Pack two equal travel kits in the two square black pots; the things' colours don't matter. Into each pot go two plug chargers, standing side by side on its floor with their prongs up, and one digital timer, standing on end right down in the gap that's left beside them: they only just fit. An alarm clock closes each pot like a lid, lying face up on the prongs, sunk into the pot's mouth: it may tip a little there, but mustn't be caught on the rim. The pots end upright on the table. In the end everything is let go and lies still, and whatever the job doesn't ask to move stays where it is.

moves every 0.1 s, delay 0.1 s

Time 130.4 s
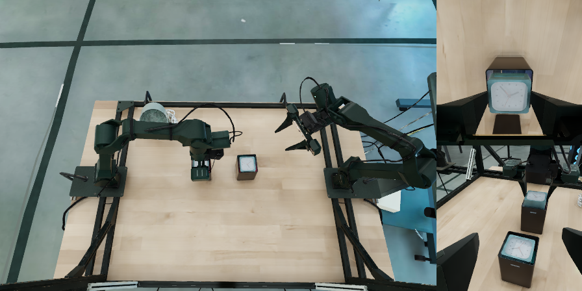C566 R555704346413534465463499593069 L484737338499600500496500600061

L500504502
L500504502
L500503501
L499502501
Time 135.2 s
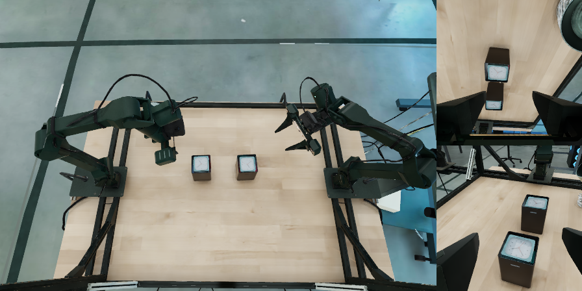C566 R555704346413534465463499593069 L465705344532594508485497599071

done
